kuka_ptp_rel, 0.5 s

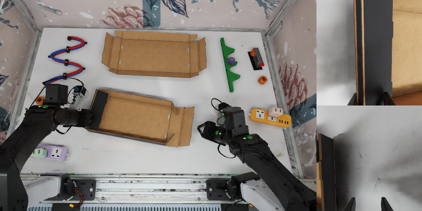R joints 13 61 22 -18 -17 32, 223 -199 41, 42 41 -81, -14 -85 -50, 32. L joints 0 77 39 -34 19 3, 261 243 54, 29 -33 -90, -17 -94 29, 31. Camera -12 -4 847, 38 -2 -92, 0 -100 2

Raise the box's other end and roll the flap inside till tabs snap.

R: PTP_REL {A1 11.30, A2 4.51, A3 2.64, A4 6.15, A5 6.01, A6 11.90}
R: GRIP(32.2)
L: GRIP(30.3)
